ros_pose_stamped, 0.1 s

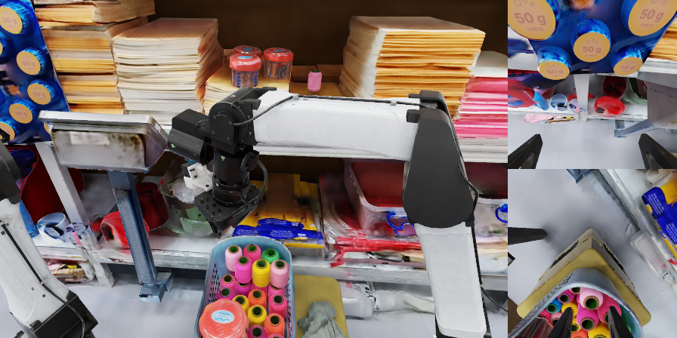R 171 74 -88, 15 15 -98, 75 -67 1, 36. L 278 577 40, 83 -4 -56, -1 -100 6, 94. Camera -246 -4 305, 84 5 -53, 5 -100 -2
right_pose: {position: {x: 0.1707, y: 0.0737, z: -0.0876}, orientation: {x: -0.907, y: -0.407, z: -0.099, w: 0.037}}
right_gripper: {position: 0.0360}
left_pose: {position: {x: 0.2778, y: 0.5767, z: 0.0399}, orientation: {x: 0.882, y: 0.010, z: 0.470, w: 0.028}}
left_gripper: {position: 0.0945}

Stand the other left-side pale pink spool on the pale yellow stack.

right_pose: {position: {x: 0.1612, y: 0.0644, z: -0.1051}, orientation: {x: -0.911, y: -0.404, z: -0.074, w: 0.030}}
right_gripper: {position: 0.0359}
left_pose: {position: {x: 0.2778, y: 0.5766, z: 0.0400}, orientation: {x: 0.882, y: 0.009, z: 0.470, w: 0.028}}
left_gripper: {position: 0.0946}
